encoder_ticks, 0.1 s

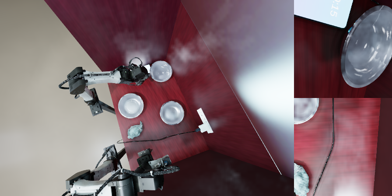R joints -12 78 99 -83 -6 -12, 282 -270 315, 49 1 -87, 4 -100 1, 94. L joints -5 98 68 -25 -11 -105, 437 221 117, 58 14 -81, 79 18 59, 51. Camera 309 -113 1025, 8 20 -98, 92 -38 0
1915,2931,3173,1107,1976,1907,94,1986,3168,2823,1762,1920,851,51

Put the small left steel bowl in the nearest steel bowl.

1915,2931,3173,1107,1976,1907,94,1985,3169,2831,1763,1915,850,51
